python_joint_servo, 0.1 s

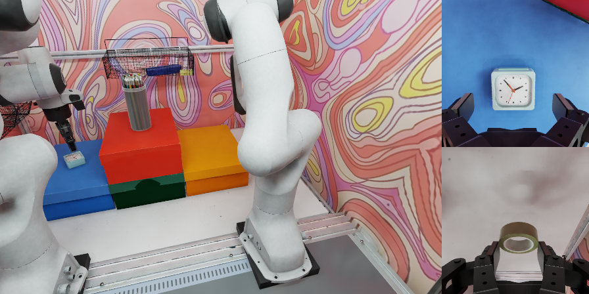R joints 30 24 -49 -140 6 120 -71, 290 -464 71, -60 1 -80, -1 -100 0, 41. L joints 47 -19 -49 -151 -23 136 38, 414 299 196, 1 -2 -100, -91 -41 0, 85. Camera -460 -37 644, 83 -21 -52, -25 -97 0
right.servo_j([0.530, 0.419, -0.855, -2.436, 0.105, 2.092, -1.239])
right.gripper.move(0.041)
left.servo_j([0.822, -0.339, -0.856, -2.637, -0.405, 2.379, 0.655])
left.gripper.move(0.085)

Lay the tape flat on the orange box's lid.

right.servo_j([0.529, 0.420, -0.850, -2.432, 0.104, 2.087, -1.235])
right.gripper.move(0.019)
